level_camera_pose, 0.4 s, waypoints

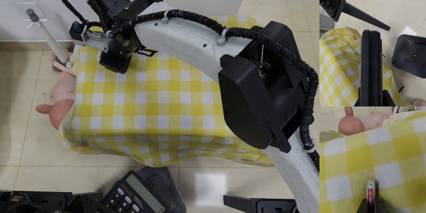R -144 534 312, -47 88 11, 24 0 97, 9. L -88 438 -64, 64 77 4, -64 55 -53, 20. Camera 544, -2 94 33, 100 2 0
R464633328453588511524500597009 L478610234564577504436555447020

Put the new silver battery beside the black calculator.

R464629328453588510523501597003 L478609234563577504436555446000
